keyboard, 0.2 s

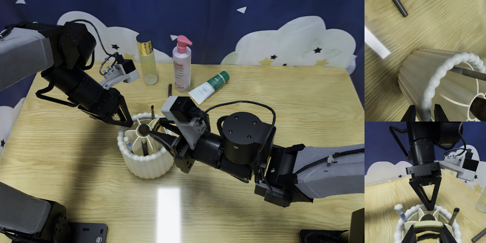R -51 434 258, -86 16 48, 48 -3 88, 27. L -137 499 317, 54 84 -10, 69 -50 -53, 24. Camera 616, -1 85 53, 100 1 0

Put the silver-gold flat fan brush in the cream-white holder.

R> f7 x4 L> x4
